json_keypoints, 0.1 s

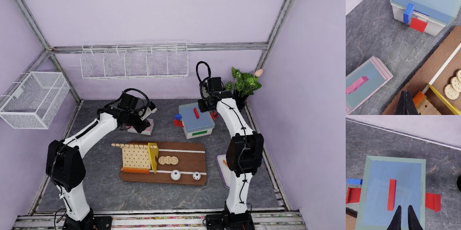R 518 -234 182, 57 15 -81, 28 -96 2, 10. L 420 58 155, 35 -48 -80, -79 -61 1, 0. Camera -118 -63 881, 64 -1 -77, -2 -100 -1
{"right": {"points": [450.0, -251.5, 279.5, 513.9, -219.2, 182.0, 522.3, -248.1, 182.5]}, "left": {"points": [377.1, 115.5, 251.5, 411.6, 52.1, 155.1, 427.4, 64.3, 154.8]}}

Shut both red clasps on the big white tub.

{"right": {"points": [437.4, -276.4, 304.5, 512.5, -244.3, 215.9, 519.6, -262.9, 217.5]}, "left": {"points": [391.0, 82.3, 239.4, 431.5, 22.3, 143.1, 446.4, 35.6, 143.2]}}
